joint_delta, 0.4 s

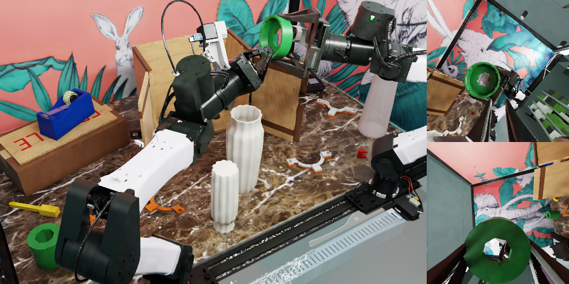R joints 42 41 43 8 -17 105, 190 -73 397, 53 84 16, -9 24 -97, 88. L joints -55 50 41 25 20 -43, 142 3 401, 24 -94 26, -80 -4 60, 23. Camera -474 480 797, 67 -40 -62, -51 -86 0

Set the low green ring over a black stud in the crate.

R500500500500500500488 L471567544539461507501
